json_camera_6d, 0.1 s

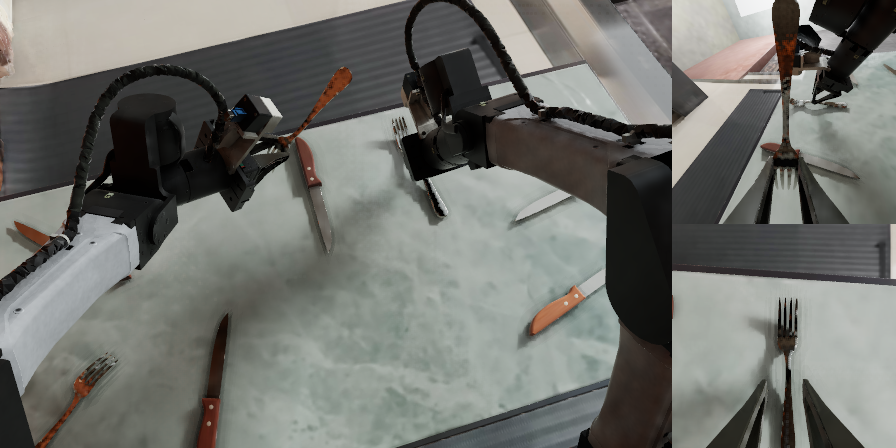R 131 -102 791, -17 1 99, 94 -31 16, 38. L -81 -98 677, 72 -33 61, 55 81 -21, 25. Camera 701, 0 -45 -89
{"right": {"position": [0.131, -0.102, 0.791], "rotation": [-0.312, -0.949, -0.041, 0.935, -0.315, 0.161], "gripper": 0.038}, "left": {"position": [-0.081, -0.098, 0.677], "rotation": [0.424, -0.487, -0.764, 0.553, 0.807, -0.207], "gripper": 0.025}}

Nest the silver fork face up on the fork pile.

{"right": {"position": [0.120, -0.113, 0.708], "rotation": [-0.231, -0.971, 0.065, 0.927, -0.200, 0.317], "gripper": 0.042}, "left": {"position": [-0.079, -0.108, 0.626], "rotation": [0.414, -0.170, -0.894, 0.407, 0.913, 0.015], "gripper": 0.000}}
